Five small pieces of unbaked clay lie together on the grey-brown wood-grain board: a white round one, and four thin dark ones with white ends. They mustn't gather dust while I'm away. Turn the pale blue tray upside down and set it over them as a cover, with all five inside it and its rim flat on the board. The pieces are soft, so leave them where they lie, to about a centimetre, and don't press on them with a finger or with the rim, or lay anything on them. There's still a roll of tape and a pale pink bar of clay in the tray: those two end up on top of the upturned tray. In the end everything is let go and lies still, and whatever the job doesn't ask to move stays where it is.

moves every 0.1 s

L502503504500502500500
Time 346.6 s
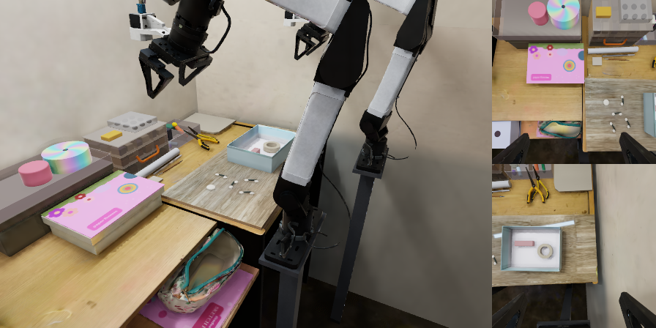C529 R545545518460589521549501587095 L460540406456586524546499589095

L505506508499505500500
L510513518498511500495
L516516526498516500495
L519517531498519501494
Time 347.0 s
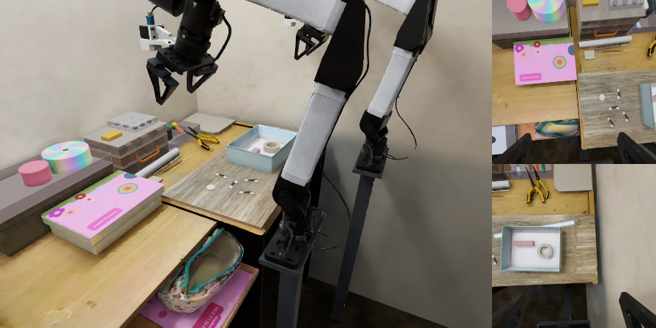C529 R545545518460589521549501587095 L463546412462589526556499583089

L519516532498520503500
L519517533498520503495
L518517533498520503500
L517517533498520503494
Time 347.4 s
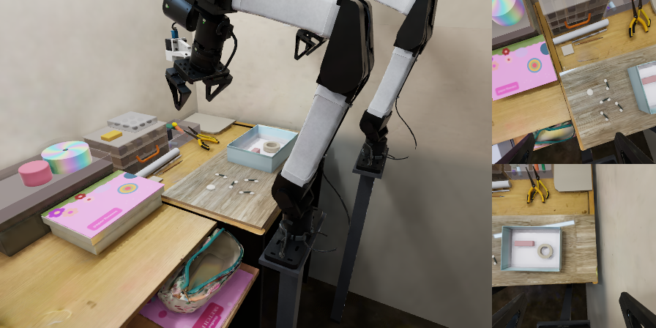C529 R545545518460589521549501587095 L470554423470590532573501568083

L516517532499520503500
L516518532499520503494
L517518533499520503500
L517518535499521502495
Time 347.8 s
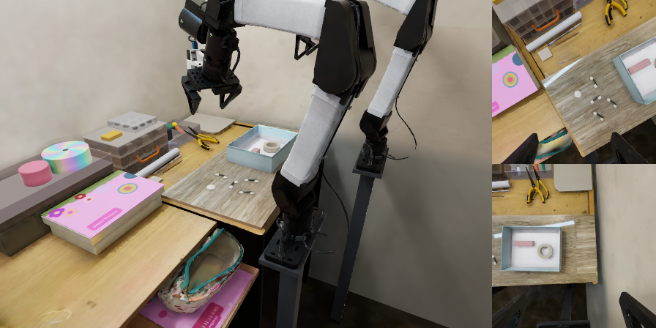C529 R545545518460589521549501587095 L477561434477591535586502551076

L517520535499521502500
L516522535498521501495
L517524535498521500500
L518523536499521500494
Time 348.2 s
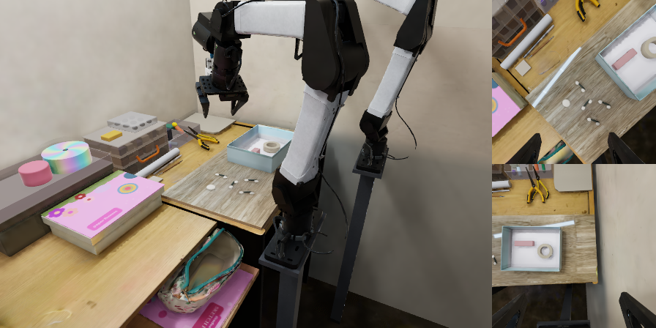C529 R545545518460589521549501587095 L483568444485592536595504531070

L519523536499522500500
L520523537499522499494
L520523537499522499500
L521524537499522499495
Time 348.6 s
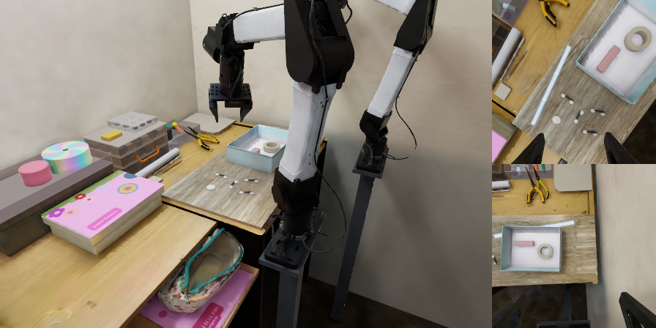C529 R545545518460589521549501587095 L488576455494593535600504509063

L521523536499523499500
L522523536499523499495
L521521537499523499500
L521519538500523499494
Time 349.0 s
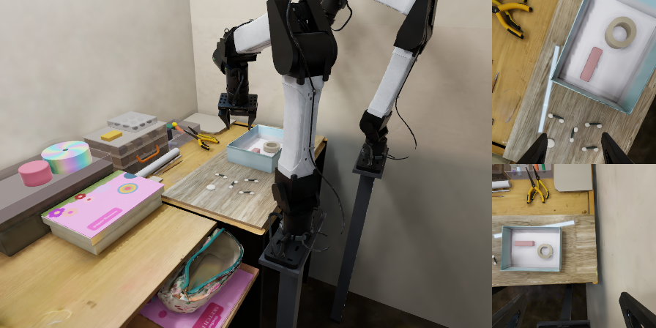C529 R545545518460589521549501587095 L495586465503595531599502486057

L520516539501523499500
L514509528503516499500
L512511523502515498500
L511512519502514498500
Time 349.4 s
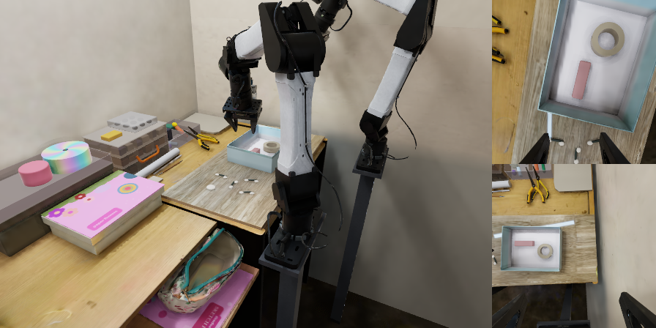C529 R545545518460589521549501587095 L499591473508595529595501470054

L512515520501515498500
L511511515501512498500
L509507513501510498494
L507504513502509498494
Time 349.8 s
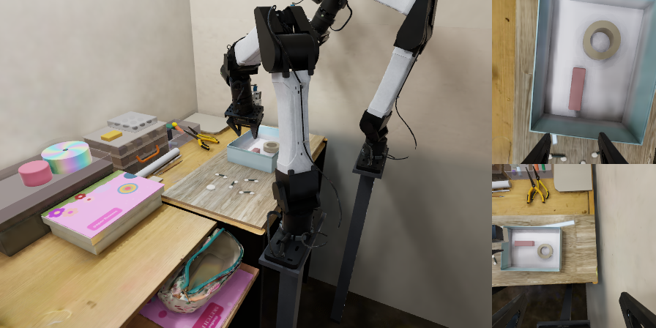C529 R545545518460589521549501587095 L501597476512596527592500460049

L507505513502509498500
L508507511501508498500
L508506509500508498500
L508505509501507498500
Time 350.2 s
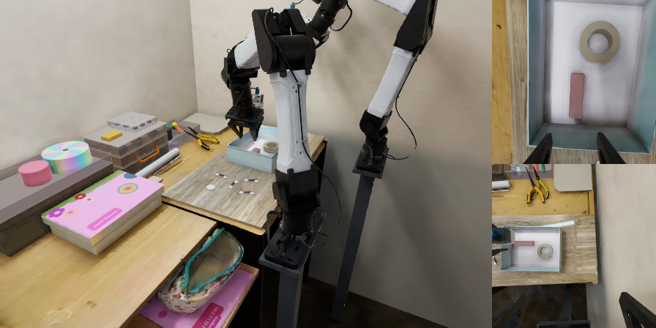C529 R545545518460589521549501587095 L501600478513596526589500455048

L507502508501506498500
L507502508501505498500
L508503508500505497500
L507503507500505497500
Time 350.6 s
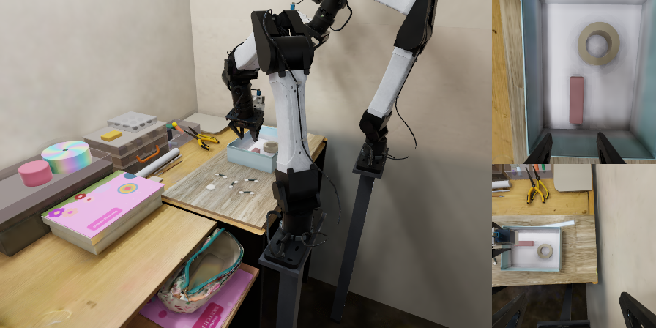C529 R545545518460589521549501587095 L502601480514596525588500452048

L507501505501504497500
L506499504501503498500
L506498503501502498500
L506498502500502498500
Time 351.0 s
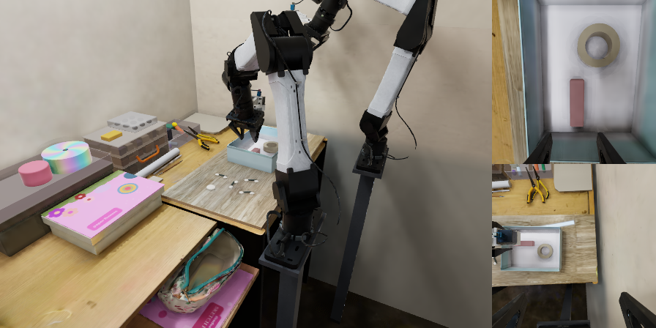C529 R545545518460589521549501587095 L502601480515596525587500450048

L506498502500502498500
L505498502
L504499501
L502500499
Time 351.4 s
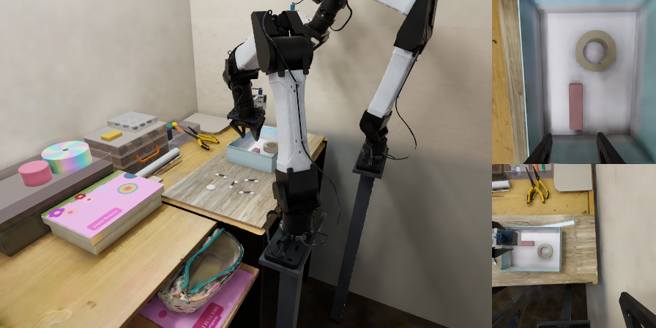C529 R545545518460589521549501587095 L503601481516595527586500449048

L501501498
L501501498
hold
hold
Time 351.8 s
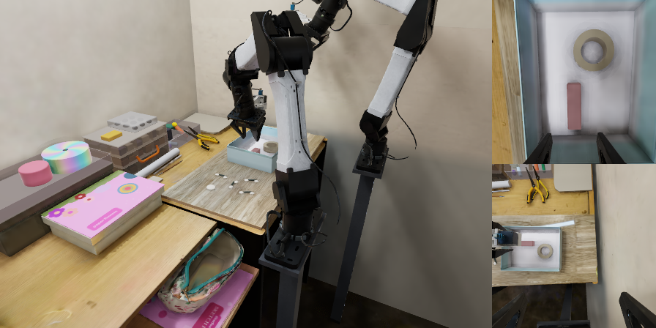C529 R545545518460589521549501587095 L504601481517595526586499449048

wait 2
L500507501
L500514502
L501528503
L501540503500499500500
L502545503
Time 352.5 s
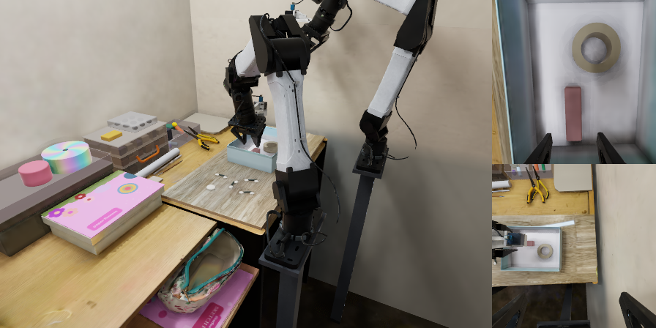C529 R545545518460589521549501587095 L504608481517596524586497448048

L501542505
L500528507502498501500
L499518507503498501500
L498511504503498501500
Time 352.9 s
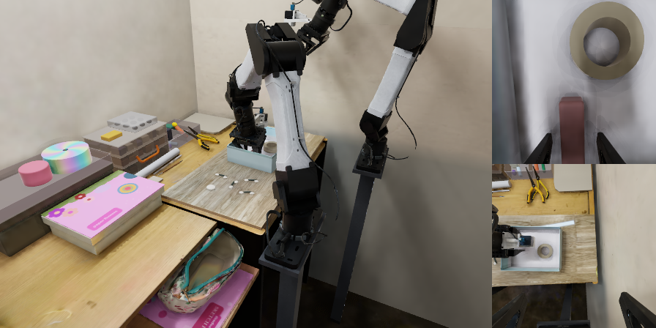C529 R545545518460589521549501587095 L505617483517595524585498448048

L498509501
L499509499500498500460
L500508498499498500460
L500508497499498500472
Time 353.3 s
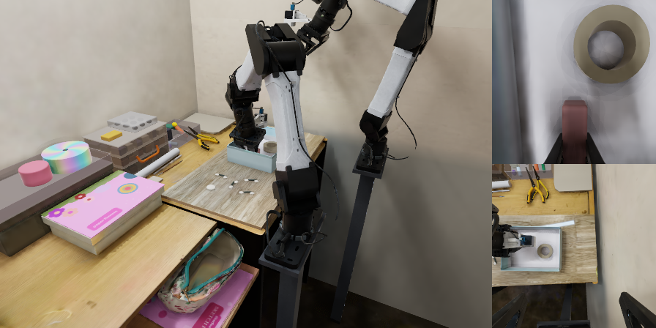C529 R545545518460589521549501587095 L505617484517595526585499448022

R500501500 L500507497499498500479
R497509497 L500498497499498500479
R494516494499500499500 L500489497499498500479
R491521491500499499500 L500475497
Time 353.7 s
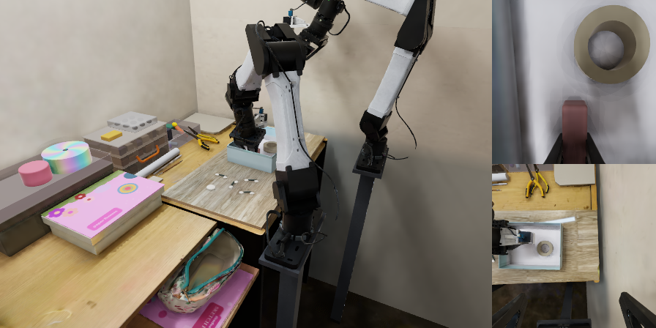C529 R544550516463591519549502587095 L505617483517595525586498448022

R489519492501500500500 L499460498
R489518493 L499446500
R492509496502502503500 L499452501503498501490
R490511496502502503500 L496450499502497501490
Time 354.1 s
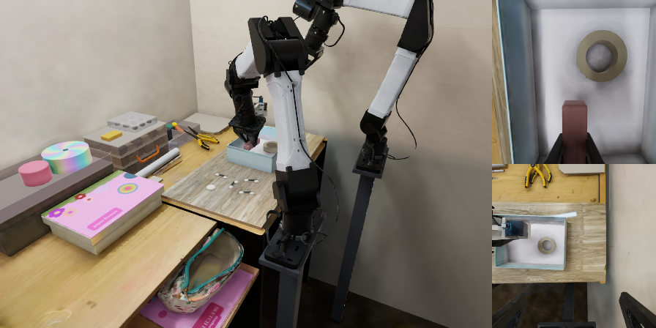C529 R542558513466592517548502588095 L504607484517595525586498449022

R488515494502501503500 L494452496501495500490
R489517493 L493456496500495500490
R487522492501501501500 L481463498501490501490
R485524492502501501500 L470471499501484501490
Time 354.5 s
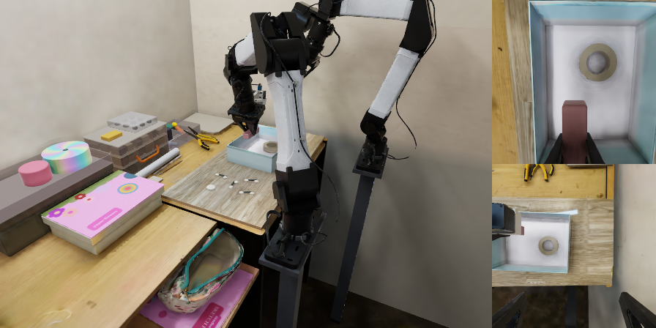C529 R539566510468593516546501589095 L503598486517595526588497452022

R482529489501501501495 L458481500501478501490
R482532489501501501495 L451488502500475501490
R481533491501502501495 L449496504499474501490
R479535491 L449502505498474501490
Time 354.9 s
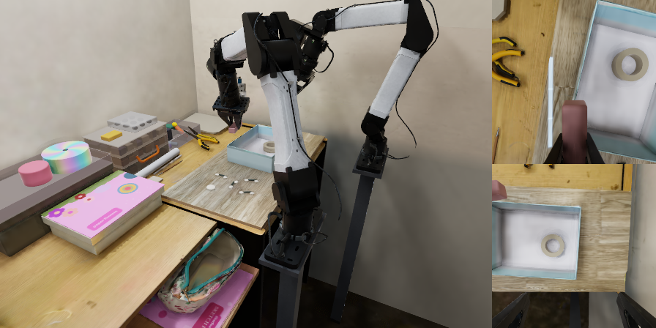C529 R536578505470594514545501589089 L489594487511595530596497473022

R478536491501502500500 L451508503498474501490
R478537490500502500500 L453511503499473502490
R477535490 L456517504500473502490
R477536489500502501500 L457522506501473503490
